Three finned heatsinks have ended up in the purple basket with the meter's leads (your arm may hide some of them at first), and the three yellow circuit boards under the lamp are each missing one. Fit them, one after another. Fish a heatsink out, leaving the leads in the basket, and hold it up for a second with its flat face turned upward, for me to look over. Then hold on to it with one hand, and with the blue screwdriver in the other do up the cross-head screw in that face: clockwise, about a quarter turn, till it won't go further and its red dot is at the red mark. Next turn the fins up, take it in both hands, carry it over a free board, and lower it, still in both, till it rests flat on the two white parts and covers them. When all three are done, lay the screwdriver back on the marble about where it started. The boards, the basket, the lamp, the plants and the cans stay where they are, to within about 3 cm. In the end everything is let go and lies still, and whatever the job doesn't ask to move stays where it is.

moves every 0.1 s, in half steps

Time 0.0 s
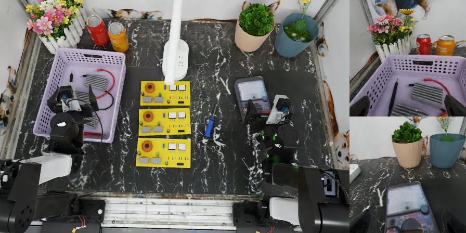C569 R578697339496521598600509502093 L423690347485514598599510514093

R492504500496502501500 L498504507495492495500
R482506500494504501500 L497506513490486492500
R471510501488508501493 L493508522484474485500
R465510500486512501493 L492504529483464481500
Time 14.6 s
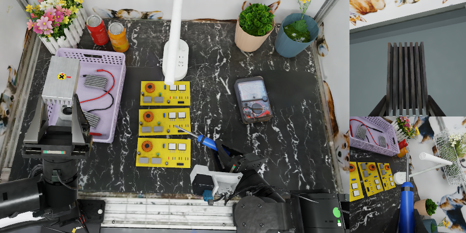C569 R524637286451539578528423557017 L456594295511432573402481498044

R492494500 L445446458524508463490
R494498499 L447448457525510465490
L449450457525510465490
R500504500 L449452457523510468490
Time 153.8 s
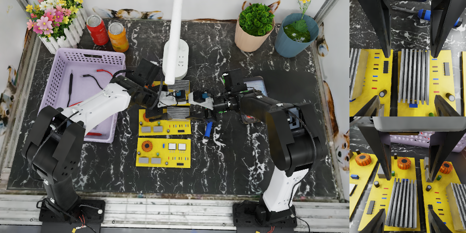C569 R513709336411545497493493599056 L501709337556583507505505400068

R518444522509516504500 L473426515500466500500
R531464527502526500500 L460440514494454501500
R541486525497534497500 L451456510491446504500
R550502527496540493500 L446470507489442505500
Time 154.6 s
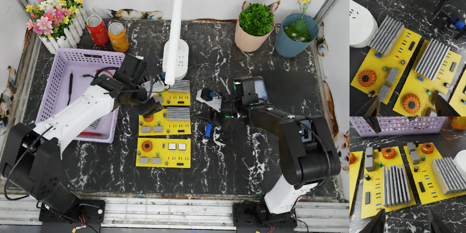C569 R522711337416551518521501598056 L488699340546585525550499413068

R532480529503546495495 L443482503492438502500
R527476528503548495495 L441484502492438500500
R521470526503548495500 L440486500492438500500
R516464523503548495500 L438486498492436502500
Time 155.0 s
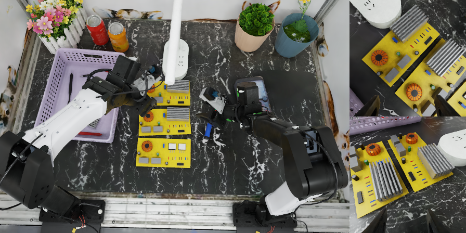C569 R526712337424556532541504591052 L481697341537587533572495431068

R506460517503548495500 L438486498492436502500
R503458514503550495500 L437486496492436502500
R502458510503550495500 L435488493492436502500
R504458509503552497500 L434490491493436504500
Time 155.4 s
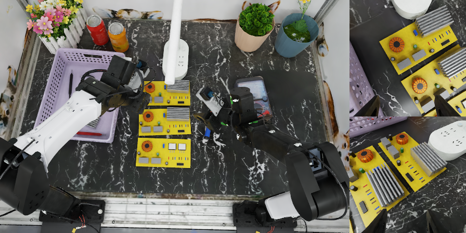C569 R524708336434560544558504582052 L474695341527589538588493454068

R506460509503554497500 L434492489493438504500
R508464506501554498500 L433492487495436503500
R511470504501556498495 L431492486495436505496
R516478500501556498495 L431492486495436505500
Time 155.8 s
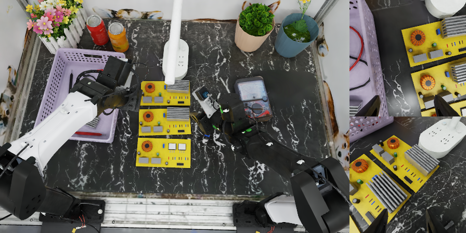C569 R522705334446563555573502569048 L466694340515591540598492481066

R522486499501558498500 L430494484495436505500
R525490500502558500500 L430494484497436505500
R528490504504558499500 L432492483497436505500
R530490503506558501500 L432490483499436506500
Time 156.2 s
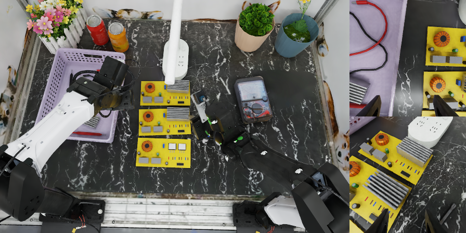C569 R521706331461567563585501552047 L458695338503592538599493509065

R532490503506558501500 L432492481499436506500
R533492500507558502500 L432492481499436506500
R537494499507558502500 L432494481499436506500
R537496499507558502500 L432494483499436506500
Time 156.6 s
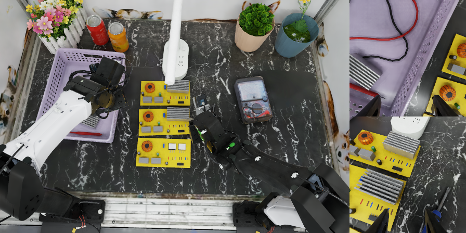C569 R523708328476568570595500533047 L450696336491594534593495538065

R539496499506558501495 L436496482499436506500
R538496497506558501495 L436498482499436506500
R537488499509558502500 L438504482498436507500
R535482500511558504500 L438512480494438510500
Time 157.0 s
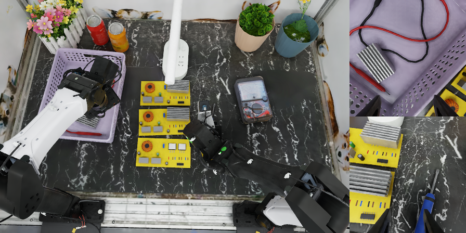C569 R526711324493570571599498511043 L443696334482594528577496563065

R536480497511558504500 L439518478492438510500
R540480495511556504500 L441522475492438510500
R542482494513554501500 L443524475494440510500
R540484495513548501500 L447524476494446510500
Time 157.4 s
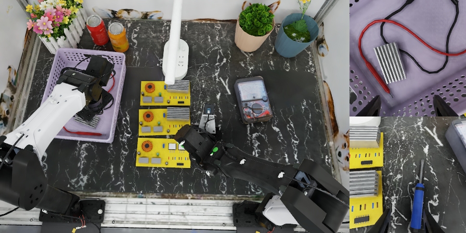C569 R530711321509570571599498489043 L436700332475595519556498583064

R534486498515542501500 L454522478495456512500
R529488501515532501500 L464524478493468512495
R522488507515524501500 L470524478493476512495
R517488510515520501500 L475524479493482512500
